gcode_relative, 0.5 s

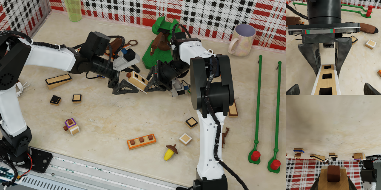R 338 -30 90, -19 68 -71, -96 -26 0, 31. L 322 6 126, 19 -86 -47, -98 -22 0, 91. Camera -397 -216 952, 62 17 -77, 27 -96 0

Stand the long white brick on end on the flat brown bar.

T1 G91 G1 X0.0 Y0.0 Z0.0 A0.0 B0.0 C0.0 S0.0
T2 G91 G1 X0.0 Y-0.1 Z0.3 A0.0 B0.1 C0.1 S91.4
